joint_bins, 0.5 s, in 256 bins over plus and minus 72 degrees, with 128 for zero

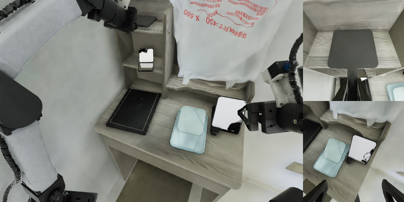R joints 28 39 53 -58 13 12, 203 -245 233, 73 13 -68, 18 -98 0, 86. L joints -23 106 122 -50 -3 -1, 478 116 351, 78 -27 -57, -34 -94 -2, 17. Camera -81 -2 553, 70 8 -71, 8 -100 -4

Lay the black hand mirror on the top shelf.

128 128 128 128 128 128 236 128 128 128 128 128 128 0
